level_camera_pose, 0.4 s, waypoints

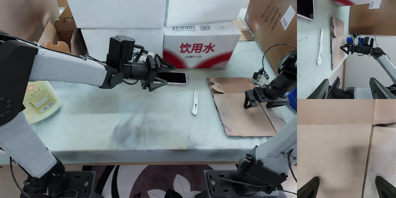R 450 532 376, 1 100 8, 100 -1 2, 92. L 69 387 407, 94 31 17, 30 -95 6, 68. Camera 558, 0 79 61, 100 0 0
R613633344501600508600499502092 L517597352594531517530405506068

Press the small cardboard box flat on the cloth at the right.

R613634343499600509600500502092 L507591350592537516537407500068
